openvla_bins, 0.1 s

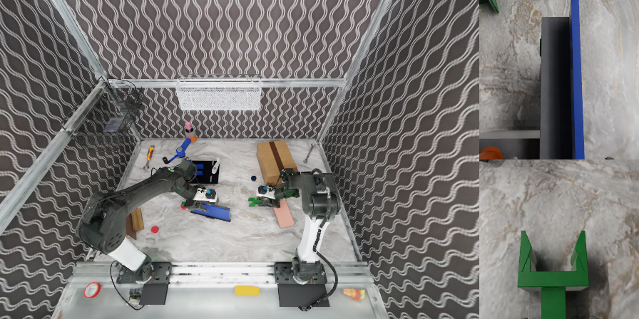R 102 208 940, -79 40 46, -5 -80 60, 35. L -140 200 825, 60 60 54, -24 77 -60, 47. Camera 883, 1 -62 -79

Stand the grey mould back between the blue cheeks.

128 128 128 128 128 128 93 128 128 128 128 128 128 121
